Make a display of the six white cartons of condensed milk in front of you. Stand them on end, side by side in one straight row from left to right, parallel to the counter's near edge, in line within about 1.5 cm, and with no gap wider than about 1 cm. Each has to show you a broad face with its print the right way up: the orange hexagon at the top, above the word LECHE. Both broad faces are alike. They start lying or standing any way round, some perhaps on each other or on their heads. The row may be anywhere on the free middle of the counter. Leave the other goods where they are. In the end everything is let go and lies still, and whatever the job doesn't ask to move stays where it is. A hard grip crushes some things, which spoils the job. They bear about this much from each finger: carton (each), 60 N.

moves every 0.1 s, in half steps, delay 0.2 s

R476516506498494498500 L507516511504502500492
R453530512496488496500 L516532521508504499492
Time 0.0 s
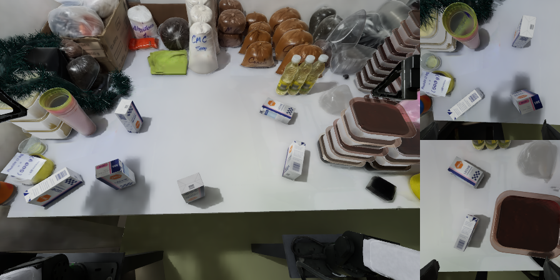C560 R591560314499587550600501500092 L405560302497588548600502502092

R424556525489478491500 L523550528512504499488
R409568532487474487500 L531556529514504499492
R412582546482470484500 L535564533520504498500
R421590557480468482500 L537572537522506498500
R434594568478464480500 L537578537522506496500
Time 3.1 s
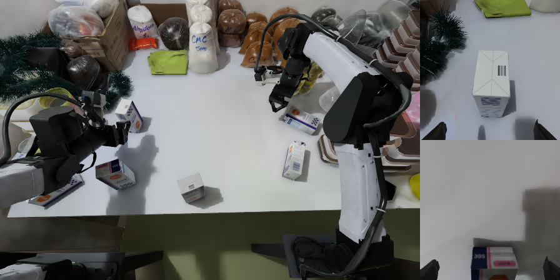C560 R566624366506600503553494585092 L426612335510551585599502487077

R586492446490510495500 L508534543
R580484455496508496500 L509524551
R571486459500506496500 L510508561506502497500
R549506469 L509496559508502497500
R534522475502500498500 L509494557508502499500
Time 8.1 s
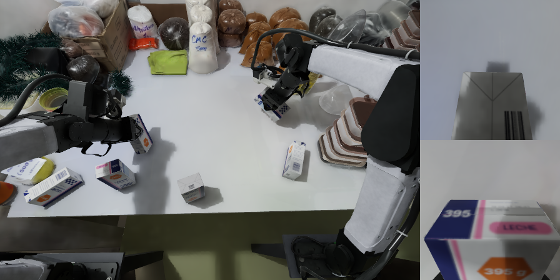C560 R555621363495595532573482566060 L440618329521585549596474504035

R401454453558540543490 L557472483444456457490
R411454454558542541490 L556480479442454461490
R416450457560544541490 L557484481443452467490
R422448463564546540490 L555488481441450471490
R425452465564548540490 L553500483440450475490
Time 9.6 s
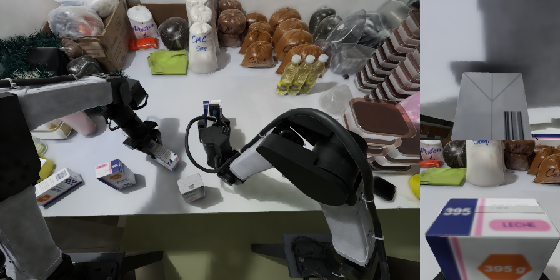C560 R503624351495517598600497506059 L457630316539588474554501584035

R505468508509506505490 L516482503499494492490
R505472508509506505490 L514484503499496494490
R502478504507504505490 L510486503
R502484502 L506488501
R500490502 L502492500
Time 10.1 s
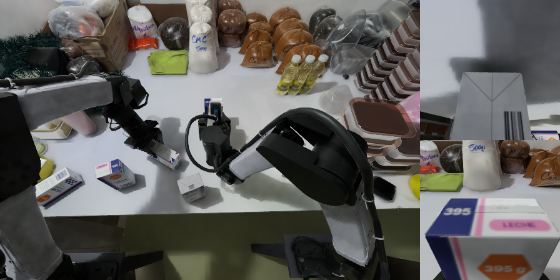C560 R503622352498514599600499503059 L458629317542587474552500586035

R498492502 L500494498
R498492500 L498494500
R498492500 L498494500
R500494500 L498494500
R498494500 L500494502
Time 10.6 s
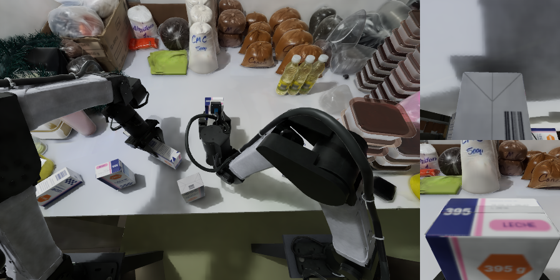C560 R504621352499513599600500502059 L459629316543587474551501586035

R500494500 L500496502
R500494500 L498496502
R498494500 L500496502
R500496500 L500496502
R500496500 L498496502
R500496500 L498496502
L500496502
L500496502
L500496502
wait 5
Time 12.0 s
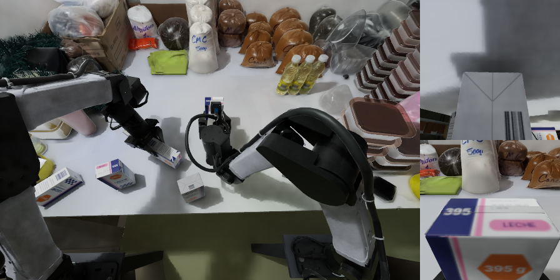C560 R504621352499513599600500502059 L459628317543587475551500586035

hold
hold
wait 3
R500512498500498498490 L502510498
R500524496 L504520496500500498490
R500532496 L502524496
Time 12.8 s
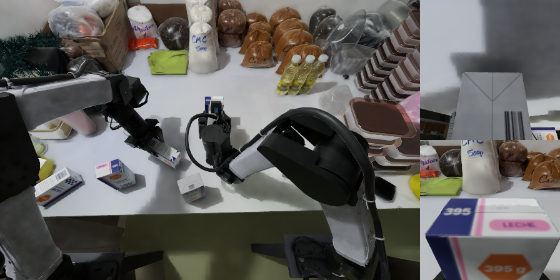C560 R503621353498513599600500502059 L459628317543587475551500586035

R502544496495500492490 L501528492
R504552496493500491490 L499530484492498501490
R502556496493500491490 L498532482492498501490
R504558496491500491490 L498530480492498501490
R504560496491500489490 L496528480490500501490
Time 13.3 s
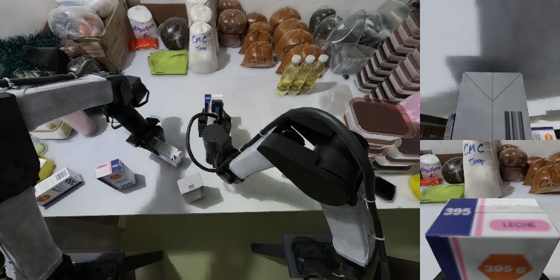C560 R503618353497509600600503502059 L460629318543587477551497586035

R504556496491500489490 L496526480490500501490
R502556496491500489490 L499524486492500501490
R504556496491500489490 L499524486492500501490
R504556496491500489490 L499524486492500501490
R502548496493500491490 L499524486492500501490
R502528496495500494490 L499522488494500501490
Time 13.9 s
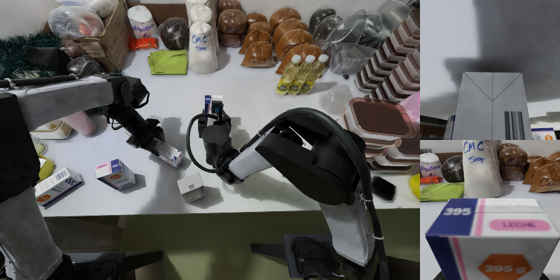C560 R503620353498510599600502502059 L460630318543587477551497586035

R500510498 L499518490
L499514492
L499512494
L500510496
L498510496
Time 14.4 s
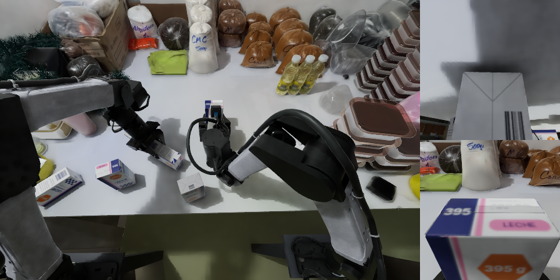C560 R504625352498512599600499502059 L460631316543587475551499586035

L498510496
L496508498
L496508498
L496508498
L496508498
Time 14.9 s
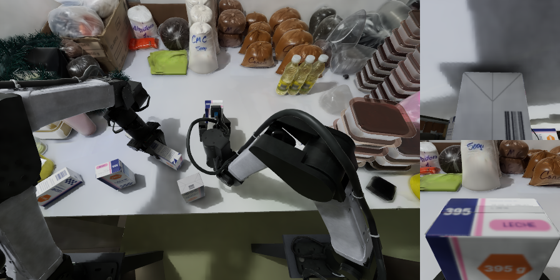C560 R504625352498512599600499502059 L460631316545586475551499586035

L496506498
L496508498
L494506499
L496506498
L496506498
L496506498
L496506498
L496506498
L496506498
L498506498
L496506498
L496506498
L498506498
R500502500500500500528 L498506498498500502532
R500502500500500500528 L496506498498500502532
R500502498500500500517 L498500500500500500518
R502506498 L503484508
R502506498 L503482508506500497500
R502506498 L503482508506500497500
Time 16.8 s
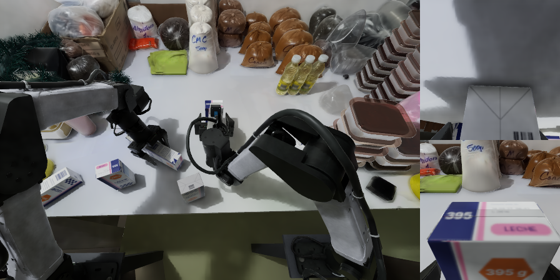C560 R503624353498512599600500502086 L459635315542586472551502586065

R501486492 L493464515506500497500
R503466484 L486448519506500497500
R505418467 L469412531508494499500
R504364451 L452384548512490501500
R511340443497500510500 L434368550517476507500
R523352440489502513500 L426364549521466510500
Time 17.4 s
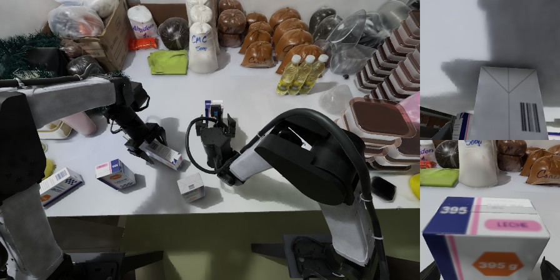C560 R505624351500516599600495501087 L458631314542585469551506586065

R555414443474508518500 L416378522516454517500
R574464447464512523500 L408392502512444521500
R584496450452514528492 L398416479506438526500
R584508456445516533492 L392438460503432528500
R587504464439522540485 L385466444497428528500
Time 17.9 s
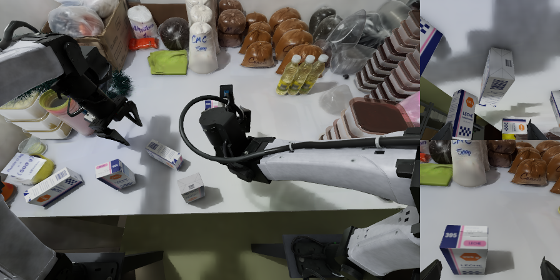C560 R514603339504536593600490499085 L443606320540591487528501596065

R575492467436524546485 L382480440495426529500
R567486468434526550488 L380492441494426527500
R563490464430524548495 L380498443496426526500
R563498460426522545500 L380508441496428526500
R561504458423520541500 L380516439496430526500
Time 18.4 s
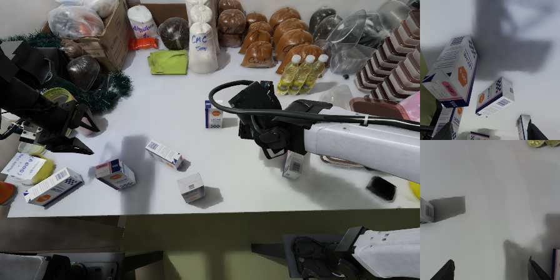C560 R538609329516578561598493484062 L421599308528596501484504599065

R559514459425518539500 L380534437496436524500
R560530456423516535500 L382546436494442523500
R564538454424512531500 L390564436493456517500
R564540458430508530500 L398576437493470515500
R553536467448504527500 L421572445495484509500
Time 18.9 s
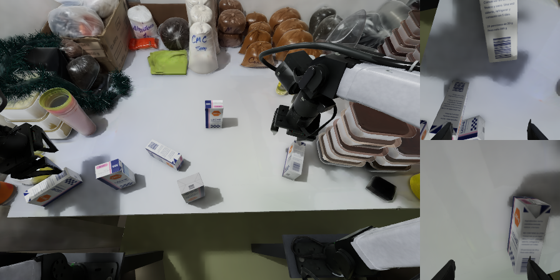C560 R558612320508599506593494465062 L398606297512599508444499583065

R542532474462500522500 L440562455497496506500
R517514486480496518500 L465536473
R500502496491496513500 L482518482496504502500
R492494501499496510500 L491508489
R492494499499498508500 L491506491
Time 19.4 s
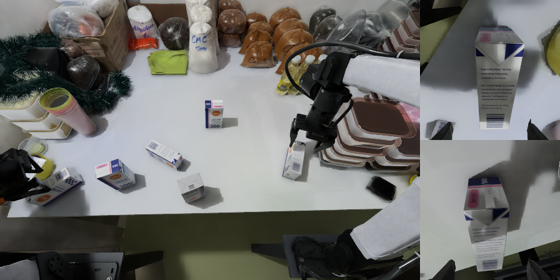C560 R571619314499597474591491461062 L385618289506599509435497576065

R494494497499498506500 L491506491
R494494499499500506500 L491506491
R494496499 L493506493
L498504496
L500504498
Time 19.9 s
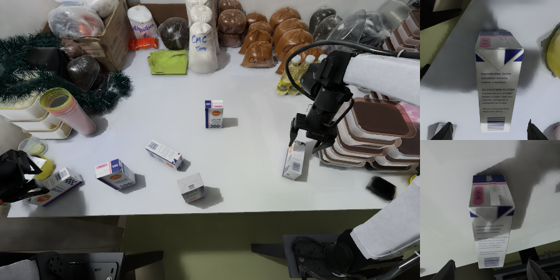C560 R570618314496596474592493462062 L385618288506600508436498577065

hold
hold
hold
hold
hold
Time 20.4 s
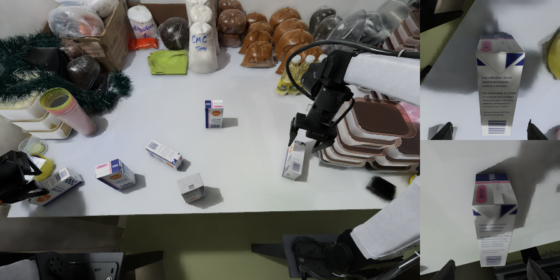C560 R569618314495596474592495462062 L384619288506600507436498577065

R504518496 L496518498
R505536491502498500500 L490538495
R505554484 L491552493
R503564472 L497556492
R502558474 L500548498
R502552478 L500542502
R501540484 L498528504
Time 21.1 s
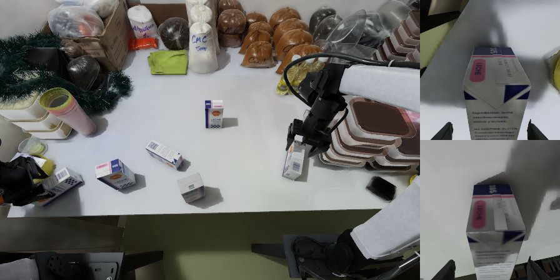C560 R570626313494597476592496462062 L383628288505600508436497576065

R499534486494498499500 L500520504
R501526486494498499500 L500510504
R501520486 L502504502
R499516486
R499516486
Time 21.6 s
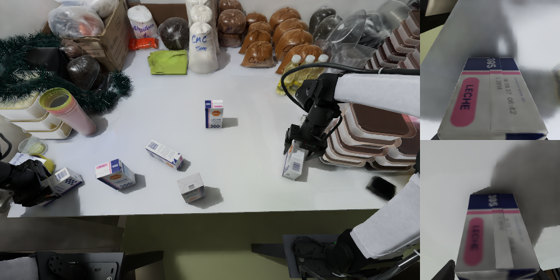C560 R570630313494597476593496462062 L382633288505600507436498577065

R499516486
R499512488
R499506494
hold
hold
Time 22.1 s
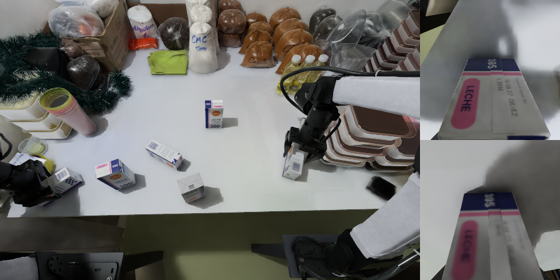C560 R570632311495596474593495462062 L382633288506600507436498577065

hold
R500502498500500500492 L500500502502500500492
R500500498500500500492 L500500502502500500492
R500500500500500500485 L500498502502500500485
R500498502500500500485 L500498502500502500485
R500498500500500500485 L500498502500502500485
R500498502500500500485 L500498502502500500485
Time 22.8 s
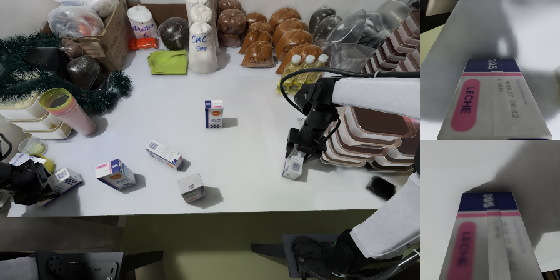C560 R570632311495596473593495462045 L382633288506600507436498577049

R500500502500500500485 L500498500500500500485
R502500502502500500485 L500498500500500500485
R502500502500500498485 L500498500500500500485
R502498500500500498492 L500498502500500500492
R502500502500500498492 L500498502502500500492
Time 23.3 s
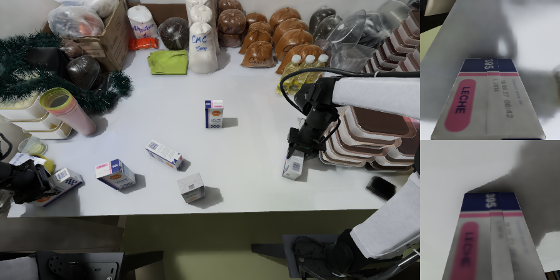C560 R570632311494596474593496462034 L382633289505600507436498577036

R494482505502500498492 L510470503502500500492
R485466507 L522444504
R471448517504498502490 L549402526
R459434534510496505490 L558366565513498509490
R446428551519492508490 L569360596523500510490
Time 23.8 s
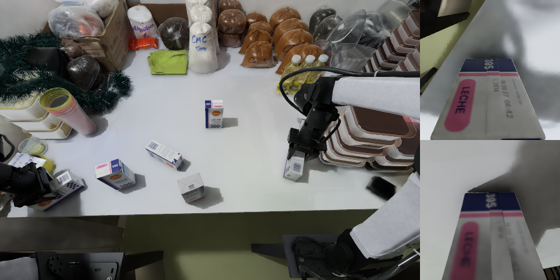C560 R569631310495596471593494463034 L386631285509600501437505577036

R439424556521490512490 L579372599525502508490
R439434554530478521490 L584404589534520503490
R443446553537470529490 L586424583544540500490
R446454551543460534490 L583440575552558497490
R446446549550454538490 L585444577556572497490
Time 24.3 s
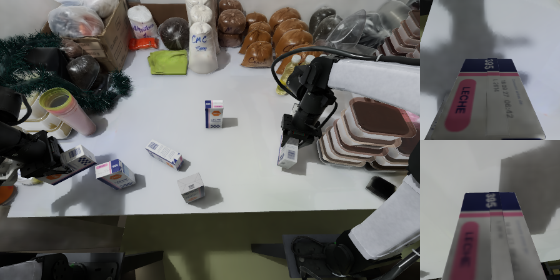C560 R562622318493598480596501472034 L403612299507599508448496585036

R445442541550448540490 L588454566556582497490
R447446531548446540490 L591466554556588499490
R449450533548444542490 L591470550558592501490
R451452533548444542490 L593466548560594503490
R453448532550444544490 L593464548565596506490
